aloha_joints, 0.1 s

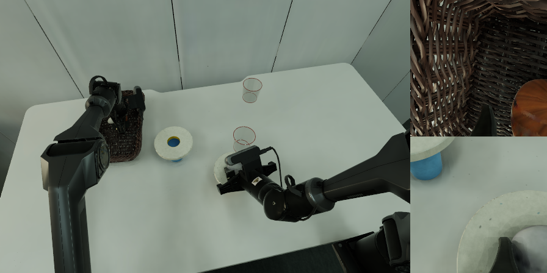R joints 61 108 -37 75 -41 -33, 279 -56 104, 75 15 -64, 20 -98 0, 46. L joints -6 148 -123 11 46 73, 593 271 53, 41 10 -91, -91 -6 -42, 75. Camera 1 96 711, 55 -13 -83, -22 -98 0
[-0.099, 2.584, -2.155, 0.200, 0.801, 1.267, 0.76, 1.071, 1.877, -0.639, 1.303, -0.714, -0.569, 0.46]

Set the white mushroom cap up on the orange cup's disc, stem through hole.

[-0.098, 2.580, -2.147, 0.196, 0.800, 1.266, 0.77, 1.071, 1.877, -0.639, 1.303, -0.714, -0.569, 0.36]
